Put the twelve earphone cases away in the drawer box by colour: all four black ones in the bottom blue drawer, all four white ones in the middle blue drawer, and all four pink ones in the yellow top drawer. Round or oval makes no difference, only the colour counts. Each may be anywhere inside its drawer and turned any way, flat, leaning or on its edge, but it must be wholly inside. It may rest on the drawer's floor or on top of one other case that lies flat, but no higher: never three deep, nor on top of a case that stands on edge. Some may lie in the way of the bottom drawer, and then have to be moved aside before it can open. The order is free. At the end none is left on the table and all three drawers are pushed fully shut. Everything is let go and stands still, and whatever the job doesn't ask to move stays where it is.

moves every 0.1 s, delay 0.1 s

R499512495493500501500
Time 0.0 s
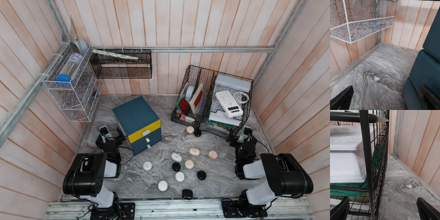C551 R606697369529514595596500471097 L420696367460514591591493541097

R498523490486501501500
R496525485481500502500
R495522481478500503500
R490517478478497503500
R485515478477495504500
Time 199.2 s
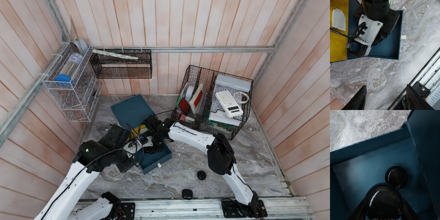C551 R478709346460592498479494598048 L465668317522591535559517421058

R518535493493501490500
R518535493493501490500
R518535493493501490500
R519535493493501490500
R518535493493501490500
R518534493493501491500
R518534492493501490500
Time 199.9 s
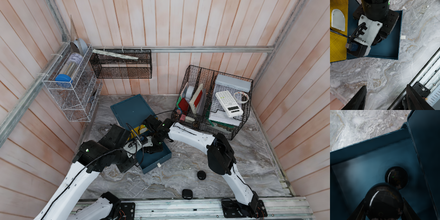C551 R478709346460592498479493598048 L465668317522591535559517421058

R519533492493501490500
R519533492493500490500
R520533492493501490500
R500500500500500500500
hold
hold
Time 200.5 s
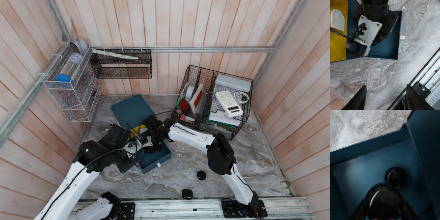C551 R478710346459591498479493598048 L465668317522591535559517421058

R503501501
R503501501
R503501500
R503501500
R503501500
R503501500
R502501500
R502502500
R502501499
R502501500
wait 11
R503492497
R505482494499500499500
R507472491
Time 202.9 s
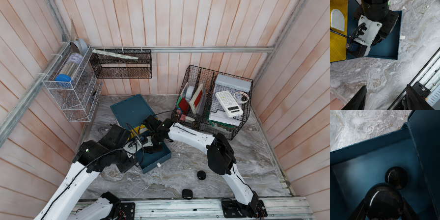C551 R479709345462592497479495598048 L465668317522591535559517421058

R506462489
R506456490501503503500
R509451491502506505500
R520447493504513508500
R530444494506518510500
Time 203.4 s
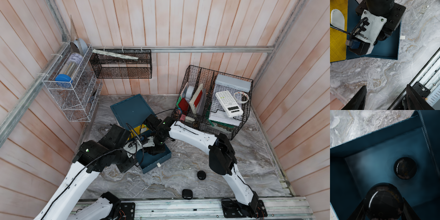C551 R485705341467594494484501599048 L465668317522591535559517421058

R524449498507516511500
R521455502508517512500
R524466504507517511500
R533474499505518509500
R534477501506518510500
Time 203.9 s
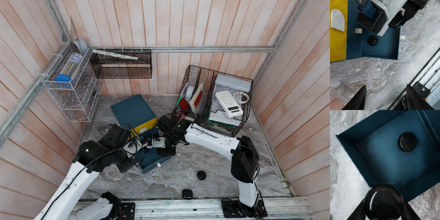C551 R502700336466594501506501600048 L465668317522591535559517421058

R532478503507518511500
R531482505507518511500
R529487508507518510500
R529492509507517510500
R529495510507517510500
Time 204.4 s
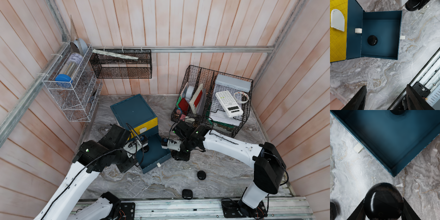C551 R520704334467594507528502596048 L465668317522591535559517421058

R516489510508512510500
R514490510508510509500
R513493510508509508500
R519498508507509507500
R514495508507507506500
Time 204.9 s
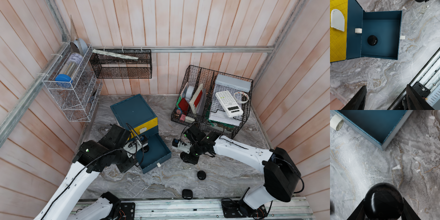C551 R531710333468594510540504591048 L465668317522591535559517421058

R508491509508504507500
R504489509508503507500
R505490509508502507500
R503490508507501506500
R501489507508500507500
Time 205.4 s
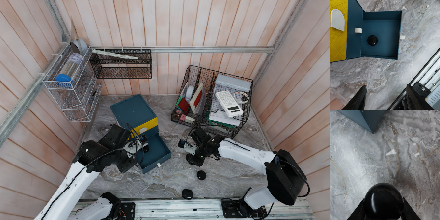C551 R536713334470595511545504589048 L465668317522591535559517421058

R498487507508499507500
R498487507508499507500
R497486508508499506500
R498488508508499506500
R497487507508498506500
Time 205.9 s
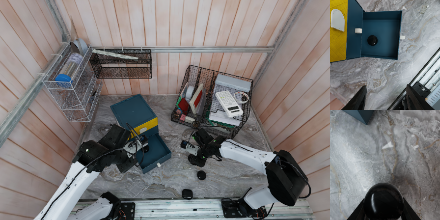C551 R538715334470595511546504589048 L465668317522591535559517421058

R496486507508498506500
R494484508508498507500
R493483508508498507500
R493483507508498507500
R492483506508498507500
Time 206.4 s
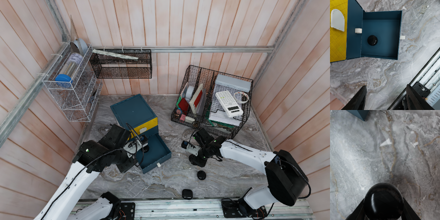C551 R539716334471595511546504589048 L465668317522591535559517421058

R492483506507498507500
R492483506507498507500
R492483507508498507500
R492483506507498507500
R492483506507498507500
R492483506507498507500
R492483506507498507500
R492483506507498507500
R493485506507499506500
R495491504504499504500
R497497502
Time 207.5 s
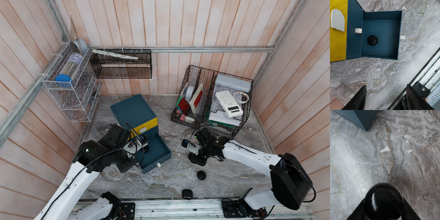C551 R537712335466593516545501589048 L465668317522591535559517421058

hold
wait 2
R497505503502500501500
R495510506503500502500
R495519505
R496525504
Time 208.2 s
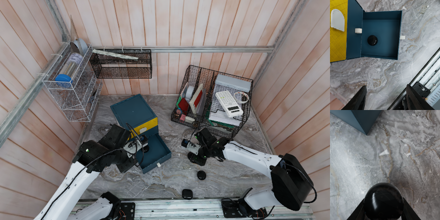C551 R536713336464591518544500590048 L465668317522591535559517421058

R498526502
R500523500499500499500
R500516500
R500512500499500499500
R501509499499500499514
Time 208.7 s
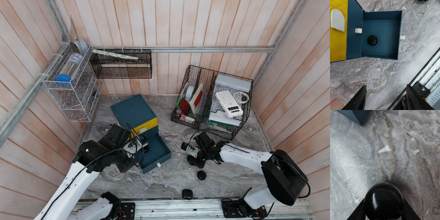C551 R537721336464592517544501590050 L465668317522591535559517421058

R501507498498500499510
R502506497498500498505
R504507495497500498500
R504498496497501497500
R505489497497502497500
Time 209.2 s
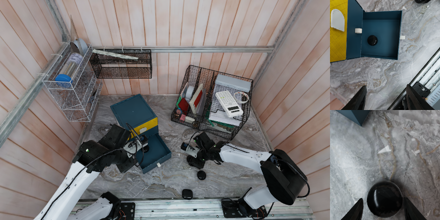C551 R537721335465592516544501590058 L465668317522591535559517421058

R500476502502506497500
R493463509507511499500
R482464504514515502500
R473472496517517504500
R469484489519519507495
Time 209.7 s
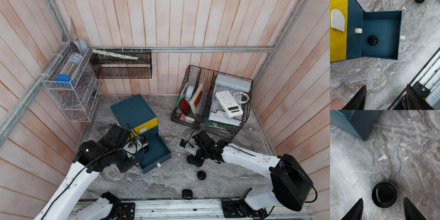C551 R531710334464589527550494586058 L465668317522591535559517421058

R469491490520522510495
R469494494520524514492
R466490498521525518494
R465488500521525522494
R465490500520525524500
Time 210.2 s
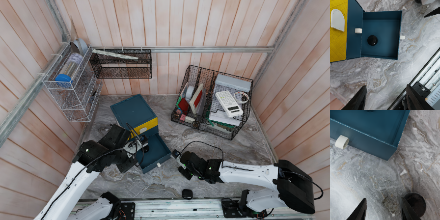C551 R517710325459576550564485576047 L465668317522591535559517421058

R467492500518525526495
R467490500517524528500
R469489500515520527495
R472489501512516525500
R478489502510513522500
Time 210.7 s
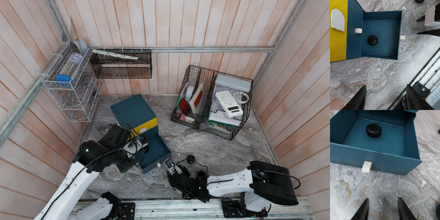C551 R503712320452555568579492561040 L465668317522591535559517421058

R482491502508511517500
R486494502506509512500
R489496501505507509500
R489496502504506507500
R488495501504505507500
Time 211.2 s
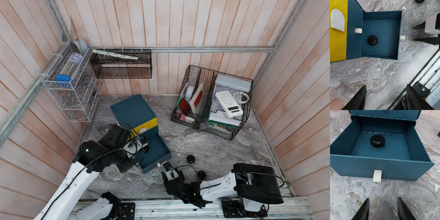C551 R499714320450548572581497558040 L465668317522591535559517421058

R490494501503505506500
R492496502503505505500
R492498503503504503500
R493499504503504502500
R495498503502504502500
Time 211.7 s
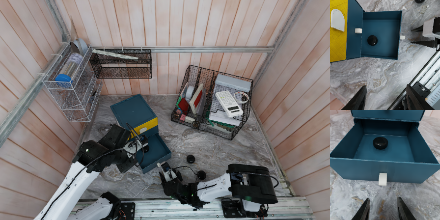C551 R496714320450547573582498558040 L465668317522591535559517421058

R496496503502504503500
R497496503502504503500
R498497503502504502500
R498497503502504502500
R498497503502504502500
R498497503502504502500
R498497503502504502500
R499497502502504502500
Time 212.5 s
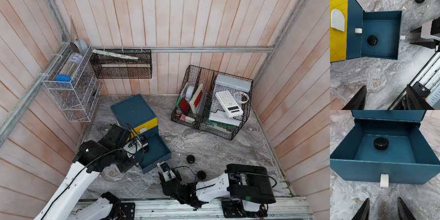C551 R495714320450546574582498557040 L465668317522591535559517421058

R500498501502503502500
hold
hold
hold
hold
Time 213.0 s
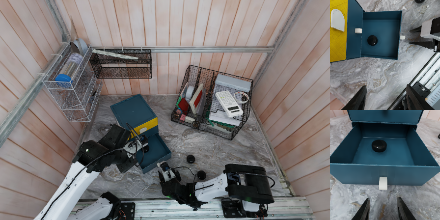C551 R495713321451544575584499555040 L465668317522591535559517421058

hold
hold
hold
hold
R497502503500498499500
R493503506
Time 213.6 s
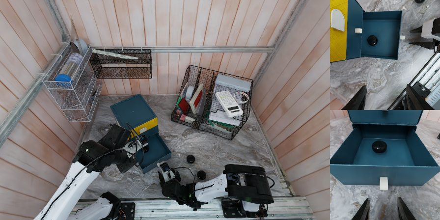C551 R495713320451543576584499554040 L465668317522591535559517421058

R489504512
R485503516
R487501518
R489500515
R492499509
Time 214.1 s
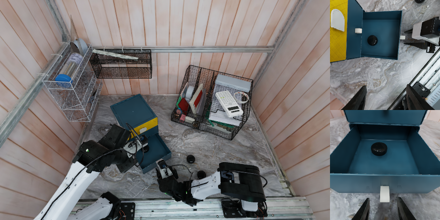C551 R491715325452543576584499554040 L465668317522591535559517421058

R493499506
R495500505499498499495
R496500504499498499495
R497501503499498499492
R498502503499498499492
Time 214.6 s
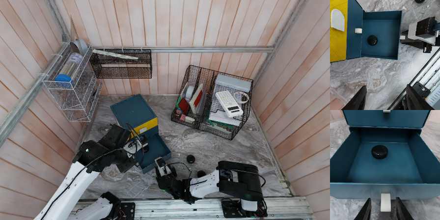C551 R490714326451543576584499554031 L465668317522591535559517421058

R498502503499498499492
R498502503499498499492
R498501503499498499492
R498501503499498499492
R503502500499499499492
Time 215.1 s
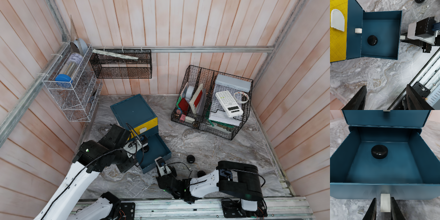C551 R491714327452543576584499554016 L465668317522591535559517421058

R507503495500499498492
R509502492500499499494
R513501491500500499494
R515501489500500499495
R516501489499499498495
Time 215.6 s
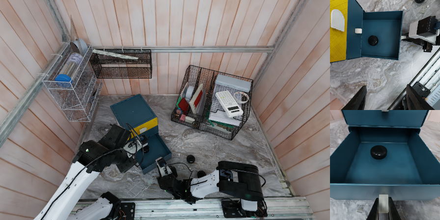C551 R492714325451543576584500555014 L465668317522591535559517421058

R516501490499499498506
R516501491
R513501493
R513501492
R513501491
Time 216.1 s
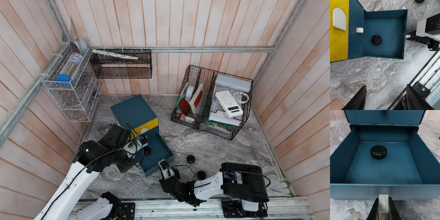C551 R494714323450543575583500555014 L465668317522591535559517421058

R514501490500499498500
R514501489
R512501491
R510501493
R508501494
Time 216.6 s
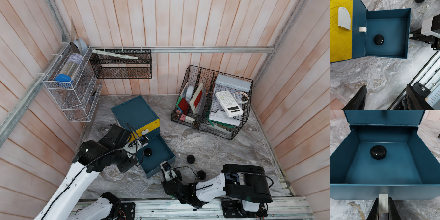C551 R496714321450542575583500555014 L465668317522591535559517421058

R508501495
R508501495
R508501494
R508501494
R508501494
R508501495
R508501495
R506501496
R505501497
R505501497
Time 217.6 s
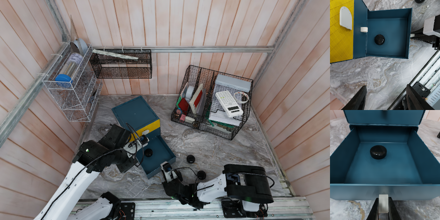C551 R497714321450543575583500556014 L465668317522591535559517421058

R505501497
R505501497
R505501498
R503501499
R502501500
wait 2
